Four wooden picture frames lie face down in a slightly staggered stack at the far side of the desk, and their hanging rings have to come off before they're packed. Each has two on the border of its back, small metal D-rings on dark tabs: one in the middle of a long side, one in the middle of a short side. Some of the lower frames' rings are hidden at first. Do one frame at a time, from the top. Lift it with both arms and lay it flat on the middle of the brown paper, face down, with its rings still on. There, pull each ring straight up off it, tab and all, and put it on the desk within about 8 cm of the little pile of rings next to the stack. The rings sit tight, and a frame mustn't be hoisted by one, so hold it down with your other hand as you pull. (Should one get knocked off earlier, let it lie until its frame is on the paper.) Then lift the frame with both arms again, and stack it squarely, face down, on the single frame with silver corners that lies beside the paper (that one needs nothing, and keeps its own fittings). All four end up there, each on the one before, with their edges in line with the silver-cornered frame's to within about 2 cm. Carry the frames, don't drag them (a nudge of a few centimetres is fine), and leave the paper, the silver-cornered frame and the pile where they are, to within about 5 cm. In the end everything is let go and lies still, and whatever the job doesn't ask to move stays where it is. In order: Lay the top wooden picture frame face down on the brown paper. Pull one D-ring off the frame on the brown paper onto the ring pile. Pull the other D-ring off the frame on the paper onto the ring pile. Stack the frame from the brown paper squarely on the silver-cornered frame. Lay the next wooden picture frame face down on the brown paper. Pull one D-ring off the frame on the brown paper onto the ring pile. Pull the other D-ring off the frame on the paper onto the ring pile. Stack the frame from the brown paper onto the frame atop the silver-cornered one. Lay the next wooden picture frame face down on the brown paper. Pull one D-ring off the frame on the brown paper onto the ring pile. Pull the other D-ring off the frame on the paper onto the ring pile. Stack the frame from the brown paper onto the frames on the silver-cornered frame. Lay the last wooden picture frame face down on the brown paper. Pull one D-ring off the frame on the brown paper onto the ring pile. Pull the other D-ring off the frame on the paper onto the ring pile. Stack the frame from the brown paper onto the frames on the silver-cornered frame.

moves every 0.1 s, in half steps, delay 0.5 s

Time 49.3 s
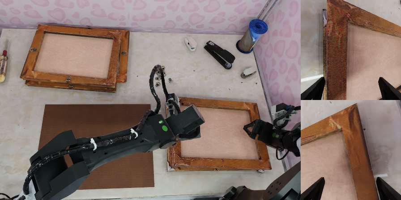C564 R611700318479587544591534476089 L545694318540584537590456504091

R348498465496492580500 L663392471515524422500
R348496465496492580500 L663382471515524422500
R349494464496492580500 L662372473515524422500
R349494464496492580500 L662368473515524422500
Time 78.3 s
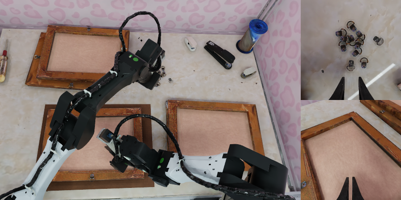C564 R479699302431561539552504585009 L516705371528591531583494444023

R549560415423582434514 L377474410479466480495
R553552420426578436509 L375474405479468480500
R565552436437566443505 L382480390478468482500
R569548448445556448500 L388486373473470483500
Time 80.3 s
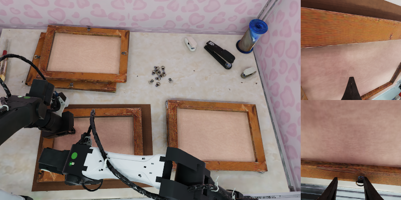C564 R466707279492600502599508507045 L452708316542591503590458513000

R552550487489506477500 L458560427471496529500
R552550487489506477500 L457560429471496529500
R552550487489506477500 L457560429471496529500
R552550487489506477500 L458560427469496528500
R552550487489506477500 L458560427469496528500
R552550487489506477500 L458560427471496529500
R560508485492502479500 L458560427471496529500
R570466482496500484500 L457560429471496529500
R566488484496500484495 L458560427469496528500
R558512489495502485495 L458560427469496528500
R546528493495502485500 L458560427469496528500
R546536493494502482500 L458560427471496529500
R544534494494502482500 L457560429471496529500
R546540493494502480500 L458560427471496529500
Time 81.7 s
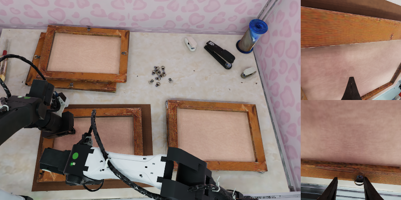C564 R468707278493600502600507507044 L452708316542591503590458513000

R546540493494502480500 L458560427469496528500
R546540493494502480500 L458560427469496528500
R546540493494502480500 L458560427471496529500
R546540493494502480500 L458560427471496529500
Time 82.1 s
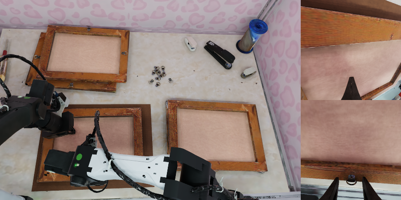C564 R470708278494600502600506507040 L452708316542591503590458513000

R546540493494502480500 L458560427471496529500
R546538493494502480500 L458560427469496528500
R546540493494502480500 L458560427469496528500
R546540493494502480500 L458560427469496528500
R544532494494502482491 L458560427471496529500
R542526493493502484491 L457560429471496529500
R539524493492502486487 L457560429471496529500
R535522493491504488491 L458560427471496529500
R535522493491504488487 L458560427469496528500
R536520491491504488491 L458560427469496528500
R537520490492502486478 L458560427469496528500
R541520490492502483482 L458560427471496529500
R541520490492502483483 L457560429471496529500
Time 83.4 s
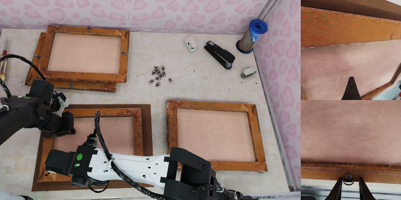C564 R472708278496600502600504507027 L452708316542591503590458513000

R541520490492504483483 L458560427471496529500
R541520490492502483483 L458560427469496528500
R541520490492502483490 L458560427469496528500
R541520490492502483490 L458560427469496528500
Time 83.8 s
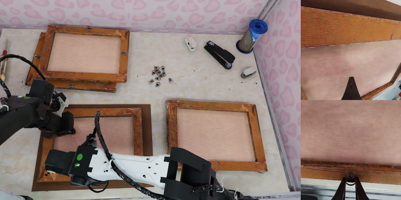C564 R471708278494600502600506507017 L452708316542591503590458513000

R541520490492502483490 L457560429471496529500
R541520490492502483490 L457560429471496529500
R541520490492502483490 L457560429471496529500
R541520490492502483490 L458560427471496529500
R540518489493502484490 L458560427469496528500
R538518491493502484490 L458560427469496528500
R538518491493502484490 L458560427469496528500
R522498495495502490490 L458560427471496529500
R507476497497502493490 L457560429471496529500
R488454500498502499490 L457560429471496529500
R473434502498502503490 L458560427469496528500
R477420503 L458560427469496528500
R477408503501502510490 L458560427471496529500
R501402505500502504490 L458560427471496529500
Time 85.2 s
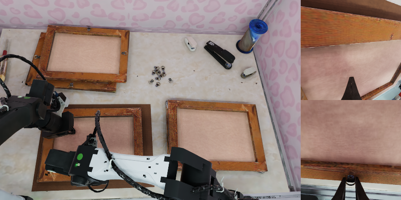C564 R471708278494600502600506507017 L452708316542591503590458513000

R540408503498500492490 L457560429471496529500
R565422535499498490490 L458560427469496528500
R579436567503496495490 L458560427469496528500
R594450607505494496490 L458560427469496528500
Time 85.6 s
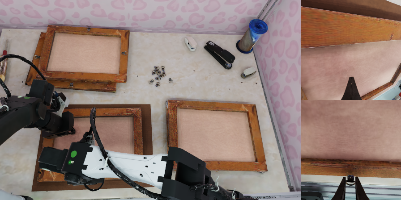C564 R468703279495600501600505507017 L452708316542591503590458513000

R606466626507492497490 L458560427471496529500
R605476632508486498490 L457560429471496529500
R601480630508484498490 L457560429471496529500
R593476632509480501490 L458560427469496528500
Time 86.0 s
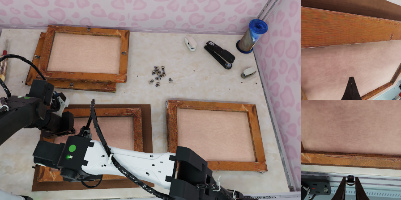C564 R469694281495600501600505507017 L452708316542591503590458513000

R591476631511480502490 L458560427469496528500
R593478632512478500490 L458560427469496528500
R594480630510478499490 L458560427471496529500
R595478628508478498490 L457560429471496529500
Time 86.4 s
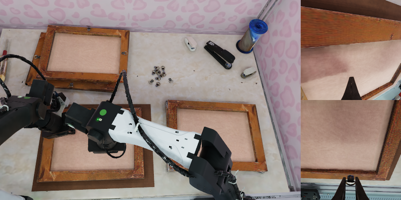C564 R486692301498600502600502506017 L452708316542591503590458513000

R593478627507478497490 L457560429471496529500
R592486626506478494490 L458560427469496528500
R596498619501478491490 L458560427469496528500
R595502617500478493490 L458560427471496529500
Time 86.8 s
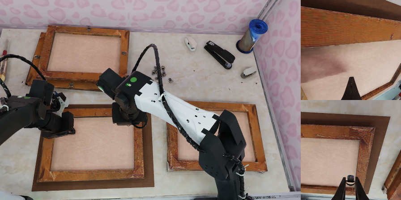C564 R501692324497600504599502510017 L452708316542591503590458513000

R594500618500478493490 L457560429471496529500
R595502617502480497490 L457560429471496529500
R590506614504480498490 L458560427469496528500
R579538597505480499490 L458560427469496528500
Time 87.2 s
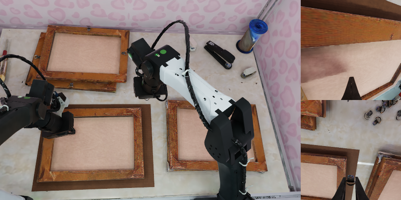C564 R515689347495599509599503515017 L452708316542591503590458513000

R564566586507482500490 L458560427469496528500
R538586549498484499490 L458560427471496529500
R514588534497488501490 L457560429471496529500
R493566519496490502490 L458560427471496529500
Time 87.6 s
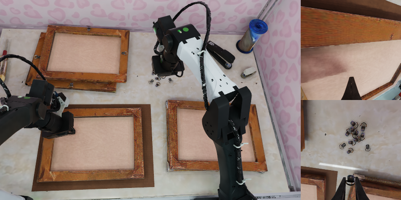C564 R530690370496599514598502520017 L452708316542591503590458513000

R487542513500492504490 L458560427471496529500
R490528508500496504490 L458560427469496528500
R491524506 L458560427469496528500
R493530500 L458560427469496528500
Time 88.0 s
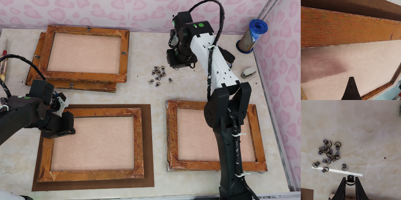C564 R543700384497599515597499525017 L452708316542591503590458513000

R493538496 L458560427471496529500
R494536494 L457560429471496529500
R496532495498498503490 L457560429471496529500
R496528491495498501505 L458560427469496528500
